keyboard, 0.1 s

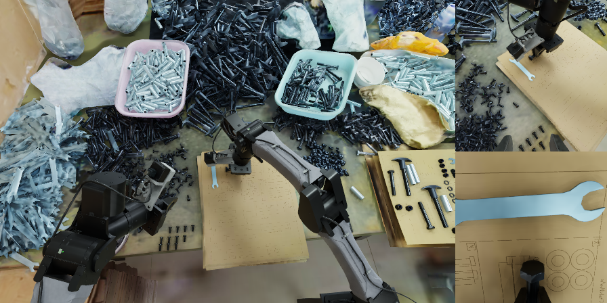R 17 843 394, -21 98 2, -5 -4 100, 9. L -145 602 210, 44 68 59, 80 0 -60, 34. Camera 870, -1 88 48, 100 1 0

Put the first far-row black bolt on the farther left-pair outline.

R> x9
